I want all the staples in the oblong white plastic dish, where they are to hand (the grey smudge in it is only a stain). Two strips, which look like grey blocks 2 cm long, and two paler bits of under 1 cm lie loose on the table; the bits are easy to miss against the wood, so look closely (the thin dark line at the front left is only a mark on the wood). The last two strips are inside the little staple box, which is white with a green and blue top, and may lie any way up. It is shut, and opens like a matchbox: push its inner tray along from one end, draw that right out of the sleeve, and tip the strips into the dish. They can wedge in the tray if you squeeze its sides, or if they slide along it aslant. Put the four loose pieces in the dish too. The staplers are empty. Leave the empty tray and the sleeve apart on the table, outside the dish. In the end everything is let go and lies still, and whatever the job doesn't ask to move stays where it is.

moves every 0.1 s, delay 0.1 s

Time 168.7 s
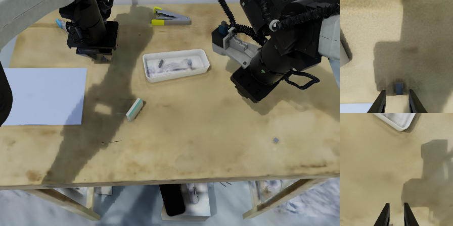C563 R541622324491597520571492570020 L460636357499599513600501496032

R539497457501493496500 L502502500
R530507464497494496500
R524515469494495496500
R514519478493497497500
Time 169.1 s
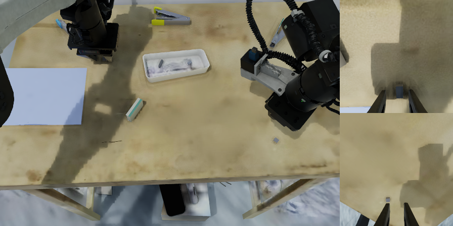C563 R553622312494598519567490574020 L460637357500599512600501495032

R508520483492498498500
R503514488494499499500
R502511490495499499500
R502508490496499499500
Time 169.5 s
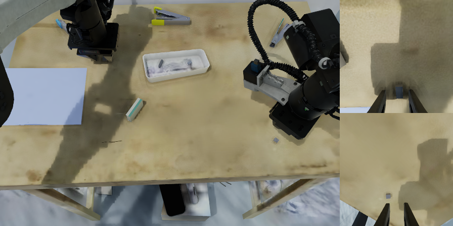C563 R555626309496599514565492575020 L460637357500599512600501495032

R502506490497500500500
R502506491497500500500
R502506490497500500500
R501505492
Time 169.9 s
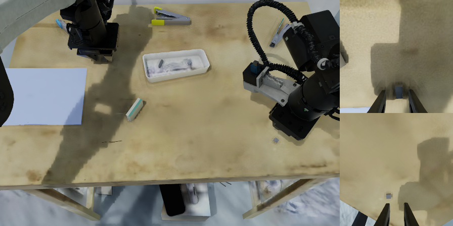C563 R555626308496599514565492576020 L460637357500599512600500495032

R501504494
R500501497
R500500498
hold
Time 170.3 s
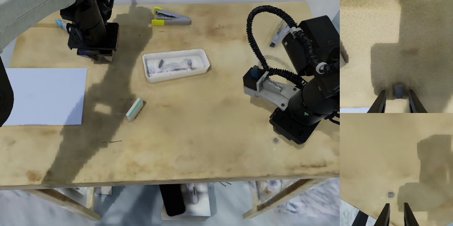C563 R556628307497599512565493576020 L460637357500599512600500495032

hold
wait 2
R499503498498500500512 L500501500500500500494
R499508497496500499512 L500500500500500500494
R499513495494501498507 L500500499499500500488
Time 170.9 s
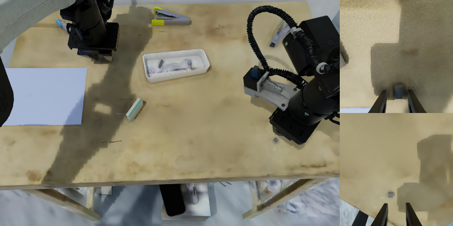C563 R556628307497599512565493576028 L460637357500599513600500495028

R499519494492501498500 L500500498499500500488
R499520494492501498500 L500500498499500500488
R499518495492501498500 L500500498499500500491
R499516495493501498500 L501490499501500500492
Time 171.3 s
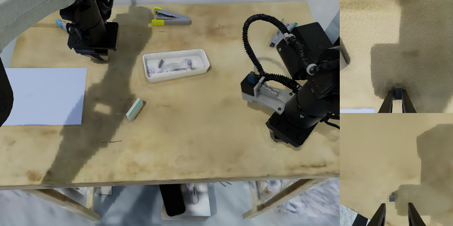C563 R557632305499600506565496576031 L460637357500599513600500495011

R498514496494501498500 L501481500503500499494
R498511497495501499500 L503462503507501498495
R498509498496501499500 L505443505512501496495
R498506499497501499500 L524432505516505495495
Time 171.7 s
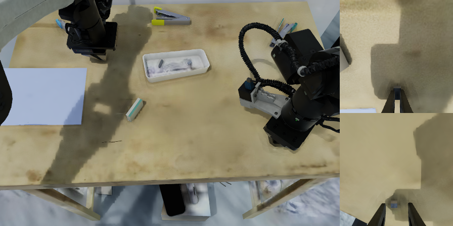C563 R557636304500600501565499576031 L459637357501599513600500495008

R498504499 L542421507520510493504
R497503500 L562430507520514492500
R497503500 L573445503518517492500
R497502500 L576455503517517492500
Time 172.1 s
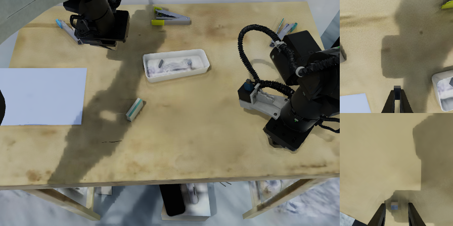C563 R557636304501600500565500576031 L471626357507597523599497486008

R498502500 L574458505516516492500
R498502501 L568470506514515492500
L562486505510513494500
L539512499503509498500
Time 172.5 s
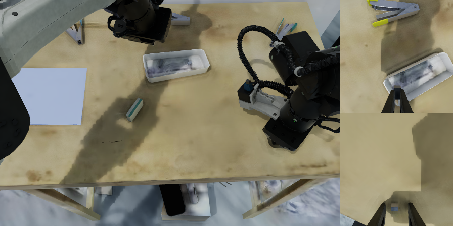C563 R557637304501600499566500575031 L496619355519593532594492466008

L520526497498505502500
L506523498497502503500
L501517499498501502500
L500511500499501502500
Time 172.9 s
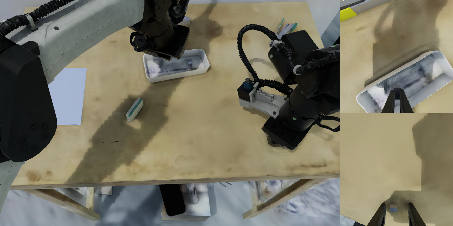C563 R557637304501600499566500575031 L500630353517595526592493462008

L499509500499500502500
L500504502
L500500502
L501494503
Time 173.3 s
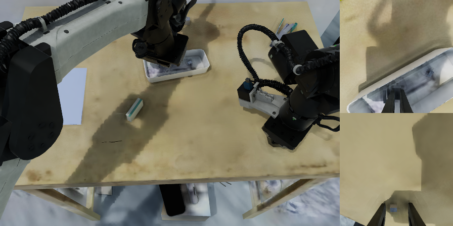C563 R557637304501600499566500575031 L500635352515596523592494462008

L501491504
L501491504
L501491504
L501491504
L501491504
L501491504
L501492503
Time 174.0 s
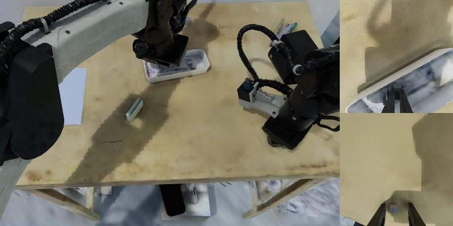C563 R557637304501600499566500575031 L500635352516596523592494462008

L500495501
L499498499
L499499498
L499499498
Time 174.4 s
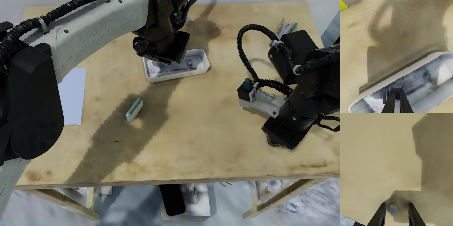C563 R557637304501600499566500575031 L500634353516596524592494462008

L499499498
L499499498
hold
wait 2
R500500499500500500494 L500499500500500500514
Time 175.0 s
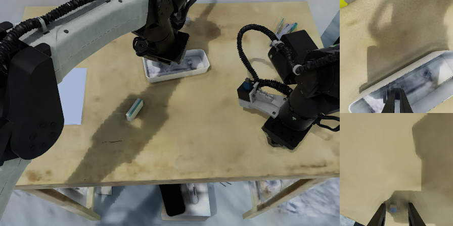C563 R557637304501600499566500575031 L500634353516596524592494462008

R500500499500500500494 L500499500500500500514
R501500499500500500488 L500499500500500500509
R502500500500501500488
R502500500500501500488
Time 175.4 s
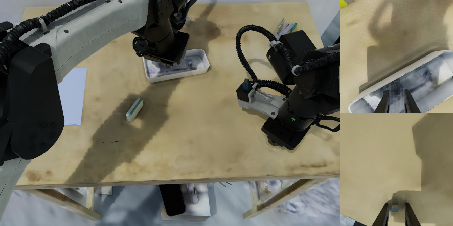C563 R556637304501600498566500575020 L500634353516596524592494462020

R502500500500501500490
R501500500500500500492
R501500500500500500495
R500500499500500500495
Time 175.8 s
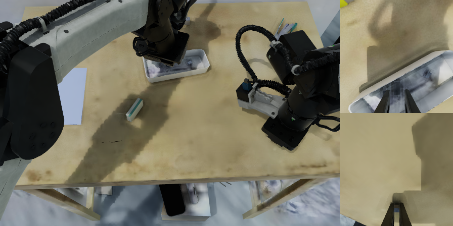C563 R556637304501600498566500575007 L500634353516596524592494462020

R500500499500500500495
R500500499500500500495
R501500500500500500504
hold
L500493501501500499500
R500500499 L501486501503500498500
R499490502504500502500 L501472501505500497500
R498481504508500503500 L500458501507500495500
R496462509515500505500 L488453485505502497500
R493444517522500507500 L475456467501503500500
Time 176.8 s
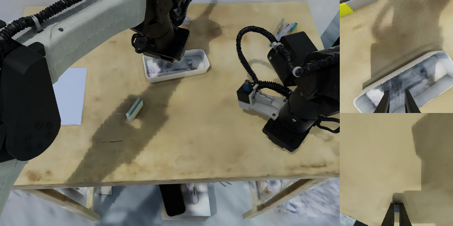C563 R557636303501600499566500575007 L500629352517595526592493462020

R478436535525499509500 L464472452496504504500
R466440546524498510500 L459487447493505507500
R450456558519498509500 L459500447491505508500
R441468564514499509500 L460505449490505508500
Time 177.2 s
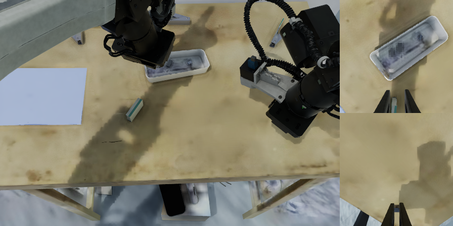C563 R551622311494598519565489576007 L491620338515596522591495459020

R438482565510501508500 L465504457491504507500
R439485565509502508500 L468502463492503506500
R442482563509504509500 L473500472494502504500
R443479561510504509500 L477500476495502504500
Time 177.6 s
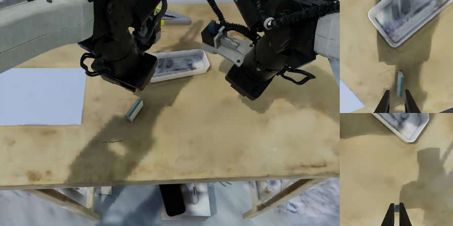C563 R533620330489596525563488576007 L482621326509599513589498455020

R445480557508505509500 L483500483497501503500
R446482553506505508500 L488500488498501502500
R451494546502505506500 L490500491
R457506539499505504500 L491500493
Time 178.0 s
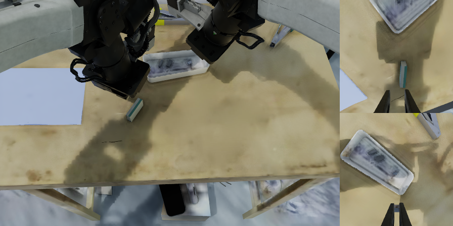C563 R515617349483593533566486574007 L479621322507599511589499454020

R475521518494504500500 L492499493
R490531502492503498500 L492499493
R501529491491502496500 L493499495
R501522493493502497500 L495499497
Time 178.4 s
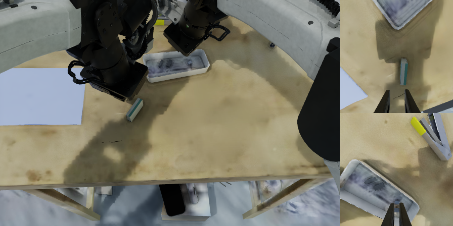C563 R508626356484595528568490572007 L478621321507599510589499454020

R500518496495501498500 L497500499
R499516497496501499500 L498501499
R497506500 L499501499
R496499502
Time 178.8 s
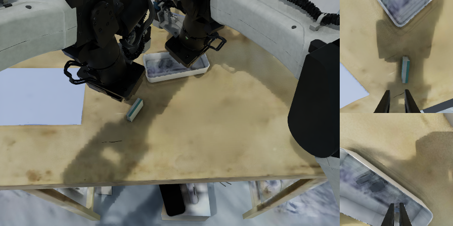C563 R509634353488597522568492573007 L477621321506599510589499454020

R496496502
R496496503
R496496503
R496496503
R496495503
R496495502
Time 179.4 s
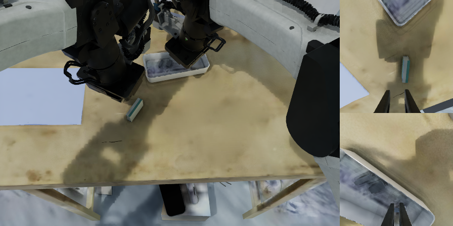C563 R509634354488597521569492572007 L477621321506599510589499454020

R497496501
R498499500
R498499500
hold
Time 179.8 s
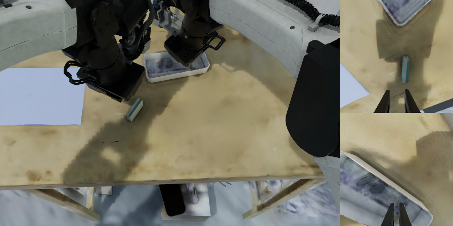C563 R508633354487597522569493572007 L477621321506599510589499454020

hold
hold
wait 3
R500500500500500500514 L500501500500500500528
R500500500500500500514 L501500500500500500528
